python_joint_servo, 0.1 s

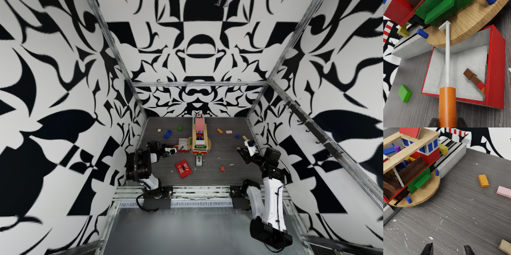R joints -22 33 40 -47 -47 -31, 214 -260 240, 75 48 -45, 53 -85 0, 25. L joints 11 94 26 29 54 84, 331 223 73, 57 -73 -39, -69 -16 -70, 16. Camera -116 79 904, 62 -1 -78, -1 -100 1
right.servo_j([-0.380, 0.576, 0.697, -0.826, -0.815, -0.543])
right.gripper.move(0.025)
left.servo_j([0.187, 1.636, 0.448, 0.504, 0.939, 1.468])
left.gripper.move(0.016)

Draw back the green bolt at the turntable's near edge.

left.servo_j([0.130, 1.622, 0.420, 0.574, 0.892, 1.384])
left.gripper.move(0.000)
